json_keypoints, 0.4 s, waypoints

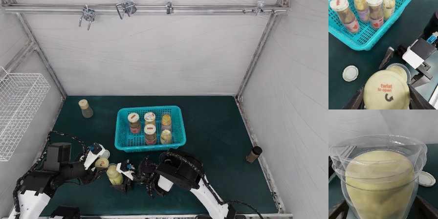R 193 160 59, 9 99 -13, 100 -9 -2, 91. L 193 194 179, 48 -55 -68, -76 -65 -1, 55. Camera -127 -50 895, 65 -2 -76, -1 -100 1
{"right": {"points": [181.9, 41.7, 74.5, 137.6, 165.4, 60.5, 247.9, 155.0, 58.1]}, "left": {"points": [135.4, 260.5, 260.0, 164.8, 169.6, 178.3, 221.7, 218.6, 178.7]}}

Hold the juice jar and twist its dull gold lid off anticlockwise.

{"right": {"points": [181.8, 42.6, 78.6, 136.0, 166.4, 66.8, 247.6, 156.7, 64.8]}, "left": {"points": [133.4, 260.1, 267.2, 168.0, 172.4, 187.5, 212.4, 209.5, 187.0]}}
